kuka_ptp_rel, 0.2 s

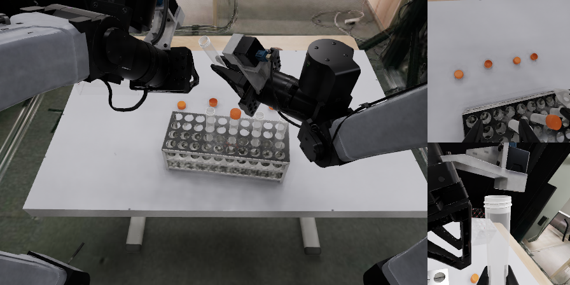R joints 20 93 32 60 -36 -27, 359 4 206, 57 82 -1, 74 -51 44, 14. L joints -20 81 60 -27 11 -12, 355 66 176, 54 -40 -74, -30 -91 27, 36. Camera -56 14 549, 59 0 -81, 0 -100 0

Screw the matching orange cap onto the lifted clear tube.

R: PTP_REL {A1 0.00, A2 0.02, A3 0.00, A4 0.00, A5 -0.05, A6 0.04}
R: GRIP(6.0)
L: PTP_REL {A1 1.32, A2 7.21, A3 5.60, A4 -4.08, A5 -1.37, A6 -3.28}
L: GRIP(35.9)
